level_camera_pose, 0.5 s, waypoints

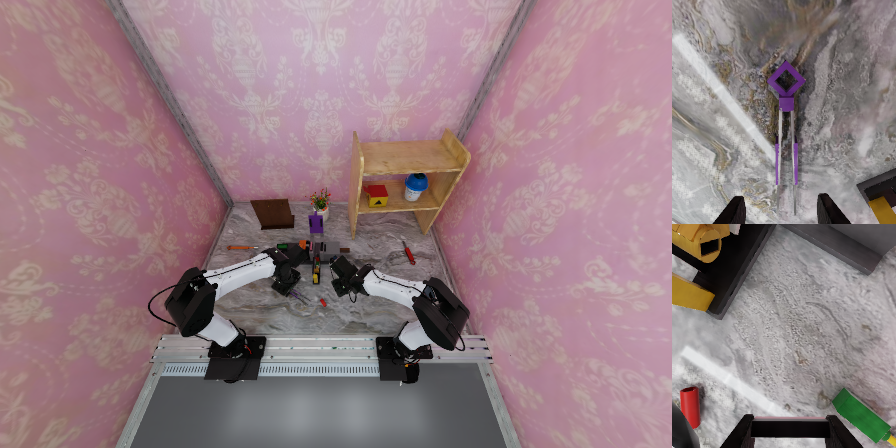R 22 838 335, -26 92 31, 85 6 53, 43. L -186 832 316, 0 100 0, 51 -1 86, 45. Camera 898, 0 79 62, 100 0 0
R506709334474592531585506553043 L453708329500600500551499586045

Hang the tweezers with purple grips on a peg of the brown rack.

R511709324493600495591509540038 L453708329501600500551500586045
